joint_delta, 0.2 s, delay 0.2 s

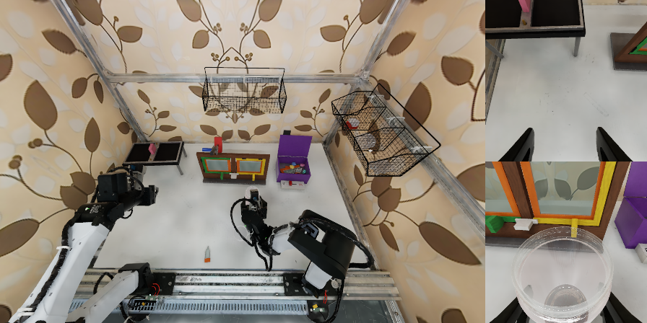R joints 53 99 24 51 47 17, 313 -95 78, 96 6 -28, 7 -100 1, 64. L joints 3 56 51 -42 2 2, 288 318 199, 70 0 -72, -1 -100 0, 59. Camera -55 -54 801, 63 0 -78, 0 -100 0

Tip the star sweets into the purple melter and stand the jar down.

R502493496502505504495 L500500500500500500501
